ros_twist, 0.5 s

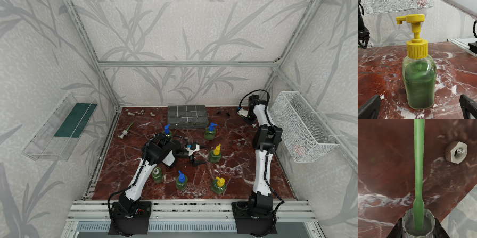R 548 -449 44, 21 -28 -94, 61 -71 35, 32. L 284 -87 60, -7 -100 0, -100 7 -3, 92. Camera -115 56 886, 64 1 -77, 1 -100 -1

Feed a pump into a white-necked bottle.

right_twist: {linear: {x: -0.071, y: 0.095, z: 0.035}, angular: {x: 0.11, y: -0.07, z: -0.30}}
right_gripper: {position: 0.000}
left_twist: {linear: {x: 0.000, y: 0.000, z: 0.000}, angular: {x: 0.00, y: 0.00, z: 0.00}}
left_gripper: {position: 0.092}
